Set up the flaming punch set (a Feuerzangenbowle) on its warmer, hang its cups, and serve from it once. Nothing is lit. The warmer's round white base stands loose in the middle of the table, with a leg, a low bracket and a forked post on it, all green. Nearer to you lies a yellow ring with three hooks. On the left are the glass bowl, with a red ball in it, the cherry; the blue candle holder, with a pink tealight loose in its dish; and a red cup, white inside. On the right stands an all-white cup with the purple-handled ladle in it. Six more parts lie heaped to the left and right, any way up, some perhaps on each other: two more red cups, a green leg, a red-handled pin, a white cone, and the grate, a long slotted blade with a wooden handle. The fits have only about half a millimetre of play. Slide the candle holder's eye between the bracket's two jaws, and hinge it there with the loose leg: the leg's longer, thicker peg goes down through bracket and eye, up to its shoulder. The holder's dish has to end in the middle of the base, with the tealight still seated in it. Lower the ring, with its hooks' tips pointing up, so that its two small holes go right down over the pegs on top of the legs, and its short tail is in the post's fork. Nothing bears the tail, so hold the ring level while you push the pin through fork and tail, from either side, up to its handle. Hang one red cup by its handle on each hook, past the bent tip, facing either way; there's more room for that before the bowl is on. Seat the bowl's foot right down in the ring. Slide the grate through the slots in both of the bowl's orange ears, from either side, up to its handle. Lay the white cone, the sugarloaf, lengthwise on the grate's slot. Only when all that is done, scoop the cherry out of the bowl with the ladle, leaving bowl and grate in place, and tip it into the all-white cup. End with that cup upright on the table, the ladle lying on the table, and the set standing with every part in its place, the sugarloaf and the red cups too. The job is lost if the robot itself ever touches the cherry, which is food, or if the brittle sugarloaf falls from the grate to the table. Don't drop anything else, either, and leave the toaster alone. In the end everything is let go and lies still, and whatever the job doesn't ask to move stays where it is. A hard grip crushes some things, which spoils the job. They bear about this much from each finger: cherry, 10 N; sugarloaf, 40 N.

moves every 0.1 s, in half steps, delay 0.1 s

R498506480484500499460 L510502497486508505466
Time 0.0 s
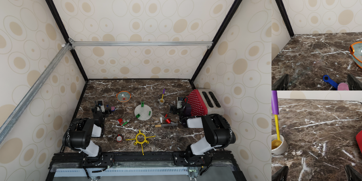C551 R593708379501549587600497501093 L440694371488517598599509511093

R499512460470500498460 L520502494475516512466
R493488442466500499477 L524496498471524518482
R487464437468498499500 L527498506472530522500
R486470451474498498500 L520520504473524516500
R484476445470498498500 L518532501471526518500
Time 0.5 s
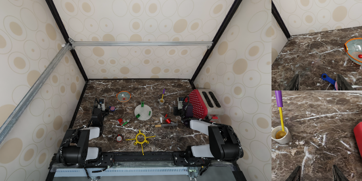C551 R592704372500559581600496502052 L443691371495525597599516501059

R481482433464498499500 L518526501471528518500
R483482441470500500500 L514504505481524516500
R481468439472498500500 L517494507483526517500
R481468431468498499500 L516500503481530520500
R474460424466496499500 L514506503478532522500
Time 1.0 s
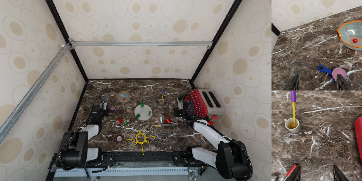C551 R589698364499568573600496505052 L445696371504539592596524486059

R474450422468496499500 L514506501476534522500
R476454424470498498500 L516506501474536524500
R478460424470498498500 L516508499472536524500
R480466427472500498500 L516510497472536524500
R483466433476500498500 L513518493470536522500
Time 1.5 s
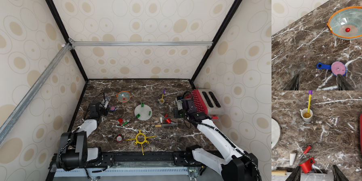C551 R581687352494579561599498512052 L447696372514554583586534463059

R485468443482502499500 L513524489468536523500
R488470451488500499500 L513522489466536523500
R495478466492502499500 L515518489468536523500
R502484480 L515516489468536523500
R505488490 L517518487468538523500
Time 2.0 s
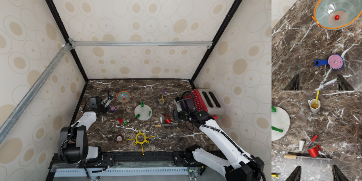C551 R577683343492584553599499515052 L448699373519570569572538441059

R504488494 L515518485468538521500
R502488496 L515518485466536521500
R502486498 L517516483466536521500
R502488500 L517516483466536523500
R502492500 L511516481466536525500
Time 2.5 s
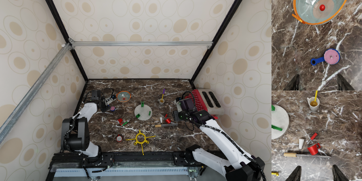C551 R578682342494585552599499514052 L450701374521583551553535422059

R500496500 L506518479466534525500
L504518480466534525500
L504518478464534525500
L504516478464534525500
L506516477464534525500
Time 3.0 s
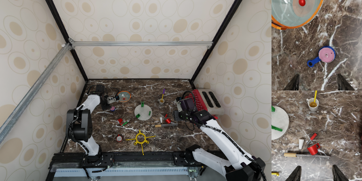C551 R578681342494585553599499513052 L452703374518592534533527410059

L504516476464532525500
L504516476464532525500
L502516476464532525500
L504516478466530523500
L504514480468526521500
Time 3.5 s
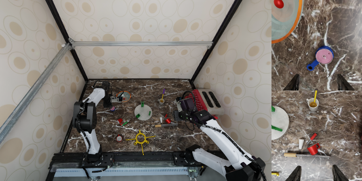C551 R578681342494585553599499513052 L454706376508599515509515401059

L500510478473518516500
L498510478479512512500
L498510478483508507500
L503512486486508505500
L505514490488508503500
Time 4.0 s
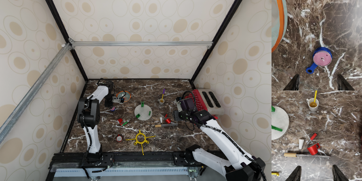C551 R578681342494585553599499513052 L455709376501600506499506400059

L505510490488506503500
L503504490490504503500
L501500490492502503500
L499498488492502501500
L499498486490502501500
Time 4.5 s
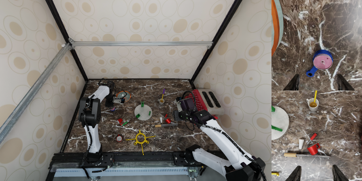C551 R578681342494585553599499513052 L456710377500600505497505400059

L499498488490502501500
L501500488492502501500
L499502488492500501500
L499502488
L502502494
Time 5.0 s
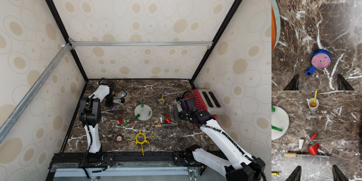C551 R578681342494585553599499513052 L455710376500600502496502400059

hold
hold
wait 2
L500516504504500500500
L501530508
L501538508
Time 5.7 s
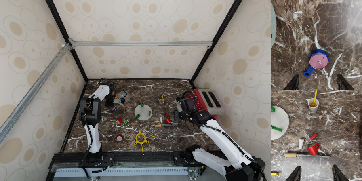C551 R578681342494585553599499513052 L456710375500600501496501400059

L500544502
L498540498
L498534496
L498530498
L500528496
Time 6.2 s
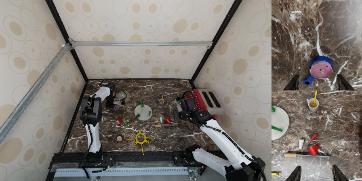C551 R578681343494585553599499513052 L456716376500600502496502400059

L498530494498502500500
L497530490
L497526492
L497520492
L498514494
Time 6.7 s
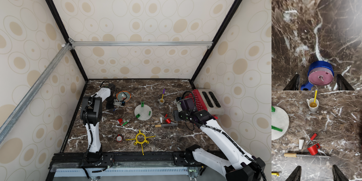C551 R578681343494585553599499513052 L456719376500600501495501400059

L498512494
L497512492
L498510494
L500506496
hold
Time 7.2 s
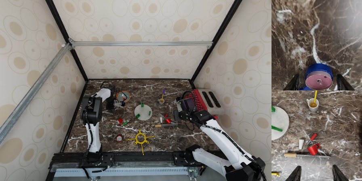C551 R578681343494585553599499513052 L455721375500600501495501400059

hold
hold
hold
L500498500500500500477
L500498500500500500477
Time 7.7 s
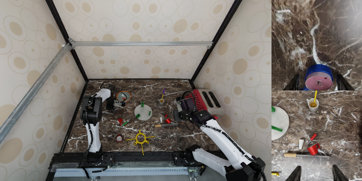C551 R578681343494585553599499513052 L455721375500600501495501400059

L500498500500500500488
L500498500500500500494
L500498500500500500494
L500498500500500500494
L500498500500500500504
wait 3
L507466483494488502500
L512432469486476503500
L542402471490464503500
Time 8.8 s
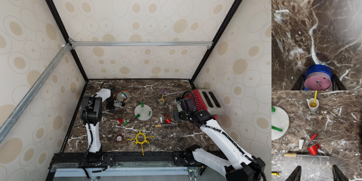C551 R578681343494585553599499513052 L456720374499600499497499400042

L571382482498456504500
L595382482502448504500
L603388480502442504500
L591410479502442502500
L579430480502444502500
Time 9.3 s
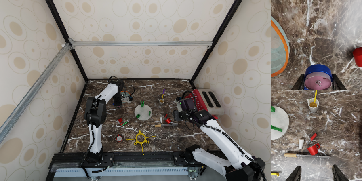C551 R578681343494585553599499513052 L473703372499600497518498402042

L571448482500448502500
L573464488502450502500
L578478496502450502500
L580492494500452502500
L582504496500454500500
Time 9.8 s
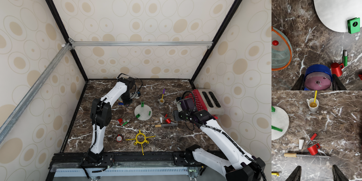C551 R578681343494585553599499513052 L490695370499600500542500409042

L580510498502456500500
L580512500502458500500
L556508504502468500500
L556516502504472500500
L558522499502472500500
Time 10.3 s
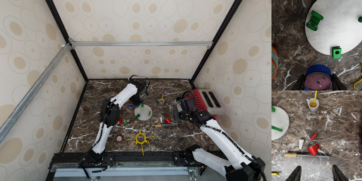C551 R578681343494585553599499513052 L507697368499600500558500419042

L570528502504472498500
L573538506504474498500
L566542503504478498500
L557536510506480496500
L539522513508484495500
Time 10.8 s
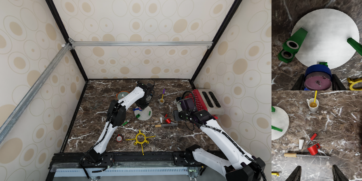C551 R578681343494585553599499513052 L518705366498600499567500426042

L529518516508488495500
L521518516508490495500
L519524517508492495500
L515528513506494498500
L509526509504494500500
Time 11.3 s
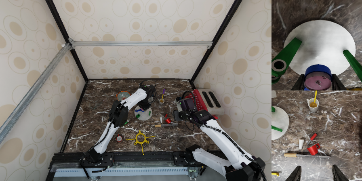C551 R578681343494585553599499513052 L522708367500600501570500429042

L507524508
L504526506
L502528504500496502500
L502526502
L504518506
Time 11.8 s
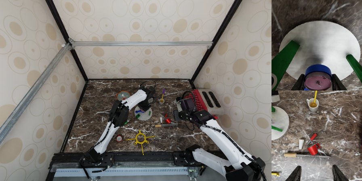C551 R578681343494585553599499513052 L523713367500600500571500429042

L504514506
L504510506
L504510506
L504510506
L502510504
L502508504
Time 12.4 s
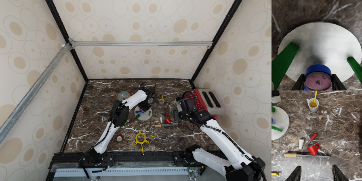C551 R578681343494585553599499513052 L523714367500600500571500430042

L502506502
L502504500
hold
hold
hold
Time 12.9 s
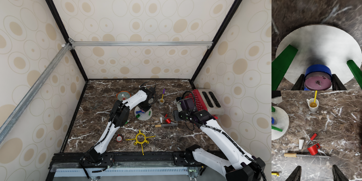C551 R578681343494585553599499513052 L524715367500600501572500431042

hold
L498502502
L500506502
L500508502
L500512500
L498512500
L498512500
L500510502
L500508502
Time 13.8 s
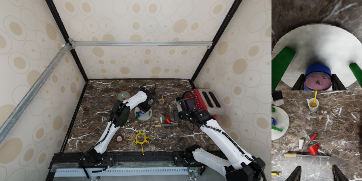C551 R578681343494585553599499513052 L523717366500600500572500431042

L500504502
hold
L500500502500500500514
L500500502500500500505
hold
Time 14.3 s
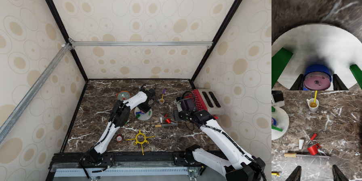C551 R578681343494585553599499513052 L523718366500600500572500430046

L498500504
hold
hold
hold
hold
L500496502
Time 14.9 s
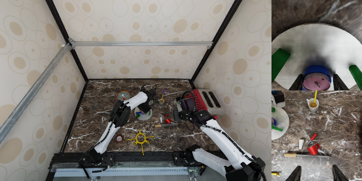C551 R578681343494585553599499513052 L524719366499600500571501430047

L500494502
L500494502
L500496502
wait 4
L500498500500500500490
L500498500500500500490
L500498500500500500495
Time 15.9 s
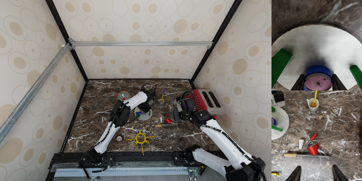C551 R578681343494585553599499513052 L524718366499600500572501430043

hold
L500498500502500500495
L500500500502486498505
L500500500500472498500
L500500500500462498500
L500498500500460500500
L500500498500460500500
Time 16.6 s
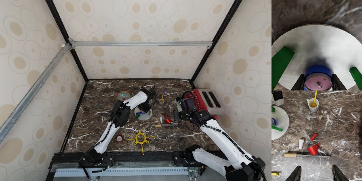C551 R578681343494585553599499513052 L524718366500600500578500438042

L498500500500458500500
L498500500500460500500
L498500500500460500500
L498500498500466500500
L500500498500472500500
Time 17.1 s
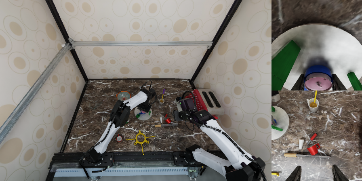C551 R578681343494585553599499513052 L524718366500600500589500455042

L500500498500482500500
L500500498500488500500
L500500498500492500500
hold
hold
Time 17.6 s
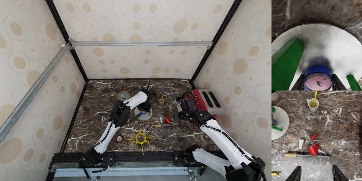C551 R578681343494585553599499513052 L524718366500600500594500465042

hold
hold
L500500498502500500514
L500500498502502500507
hold
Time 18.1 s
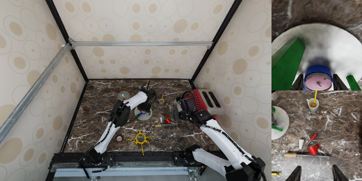C551 R578681343494585553599499513052 L524719366500600499594500467049

L502494502
L502492502
L500492502
L500492502
L491476493498502504500
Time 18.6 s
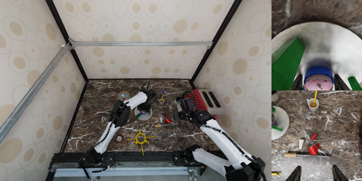C551 R578681343494585553599499513052 L524719366500600499594500467050

L483462483493500509500
L491432491496502504500
L502408504502502498500
L479414492502514498500
L450432472498526502500
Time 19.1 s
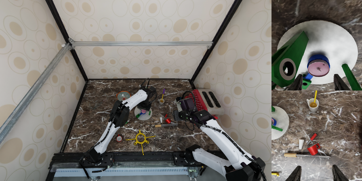C551 R578681343494585553599499513052 L524710366500600500594500466050

L443460464494526504500
L434476471491526507500
L426492476489526509500
L413502469485530511500
L436500477489522509500
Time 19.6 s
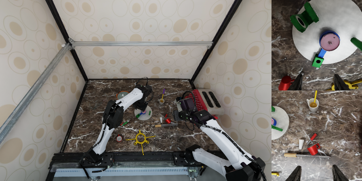C551 R578681343494585553599499513052 L513704360497600496588501453050

L438494481491524507500
L434494479491528507500
L426500472489528509500
L418498474489528509500
L416500475489528509500
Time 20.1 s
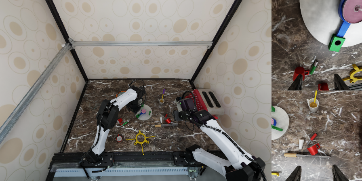C551 R578681343494585553599499513052 L499704355490599490581502441050

L422500476489526507500
L428502480489524507505
L440502483490520505505
L449504484492518505500
L457502485494516504500
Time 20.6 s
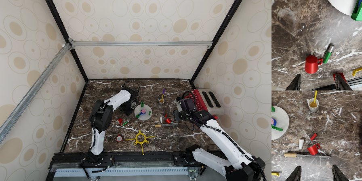C551 R578681343494585553599499513052 L484705350484598485572501431054

L469500490496512502500
L475502492496508500500
L479504494496504500500
L479506492
L479506492496502502500
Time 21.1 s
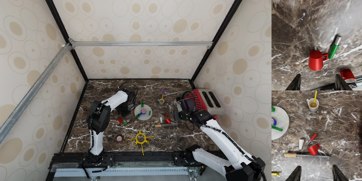C551 R578681343494585553599499513052 L480706348482597484568501427054

L479506492
L479506492
L483504493496502500500
L488502497
L494498498
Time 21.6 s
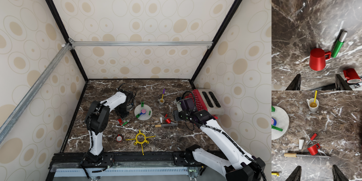C551 R578681343494585553599499513052 L476707346481597483568501426054

L494498496
L494498496
L494498496
L496498496
L496498494
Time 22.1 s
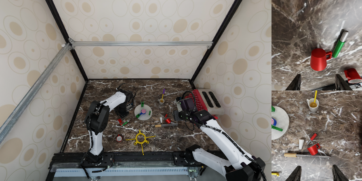C551 R578681343494585553599499513052 L476707347481597483567501426054

L498498494
L498498494
L500498496
hold
hold
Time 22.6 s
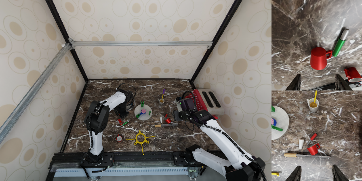C551 R578681343494585553599499513052 L475707346480596482567500426054

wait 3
L500520504502500498500
L500536504504500498500
L498544504
L498546502
L498540506
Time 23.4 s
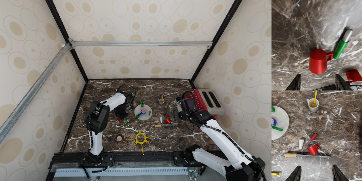C551 R578681343494585553599499513052 L475711345480596482567500426054

L498538504
L498534502
L498532500
L496530498500500500500
L496528498
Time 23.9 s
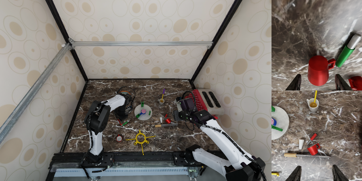C551 R578681343494585553599499513052 L474715345481597483567500426054

L496526498
L498524498
L500518500
L500516502
L500514502
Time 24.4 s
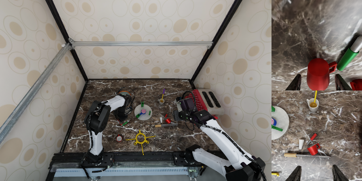C551 R578681343494585553599499513052 L473717344481597483567500426054

L500514500
L498514500
L498512498
L498508498
L500506498
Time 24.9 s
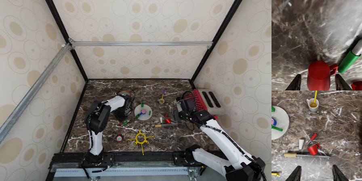C551 R578681343494585553599499513052 L473718344481597484567500426054

L500504498
hold
hold
hold
hold
L500500500498500500477
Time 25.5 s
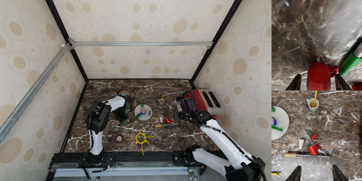C551 R578681343494585553599499513052 L473719344481597483567500426054

L500500500498500500477
L500500500498500500488
L500498500500500500493
L500498500500500500493
L500498500500500500493
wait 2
L500498500500500500504
hold
L494472504498502500490
L489444507498506500490
